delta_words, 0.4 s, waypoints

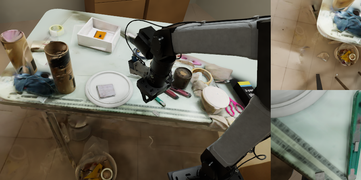R 106 493 394, -3 100 7, 75 -2 66, 38. L -414 240 270, -9 88 46, 98 -1 22, 92. Camera 555, 9 76 65, 99 -11 0

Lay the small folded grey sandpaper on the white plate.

R right 33 down 13 near 28 tipnear 3 ccw 3 tipright 2 close 1 L right 0 tipaway 0
